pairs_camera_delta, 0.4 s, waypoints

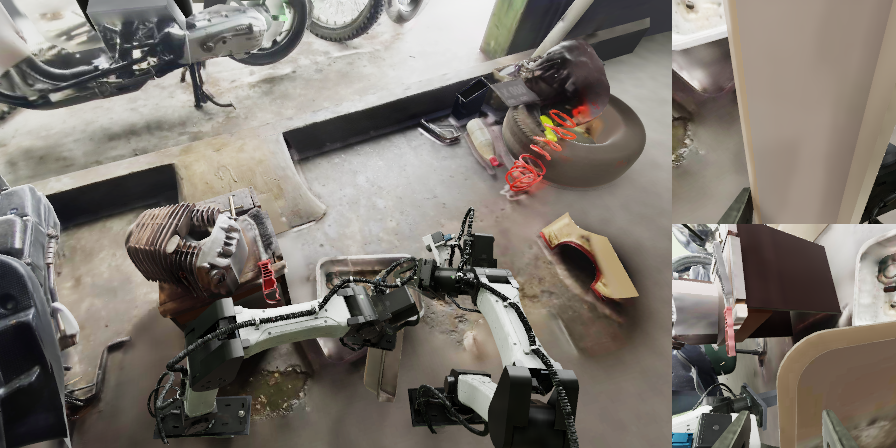R 156 126 897, -81 2 59, 54 43 73, 43. L 96 258 880, 23 43 87, 95 7 -29, 41. Camera 865, 0 -56 -83

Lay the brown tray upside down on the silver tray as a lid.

R: position x=+55 y=-19 z=-23 rotation rx=+5.4 ry=+8.7 rz=-0.3 grip=+2 | L: position x=+1 y=-3 z=-2 rotation rx=+0.0 ry=+0.3 rz=-0.4 grip=-41
